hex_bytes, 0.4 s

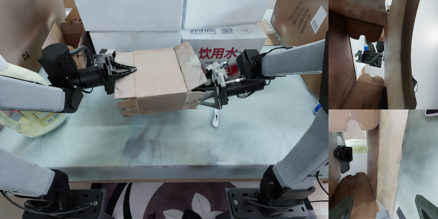R 113 429 396, -93 35 3, 36 93 12, 92. L -93 331 403, 96 0 27, 0 -100 1, 2. Camera 558, 0 79 61, 100 0 0

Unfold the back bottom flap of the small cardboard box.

9C77829F581EA6B8300008027FF800800800800FFF
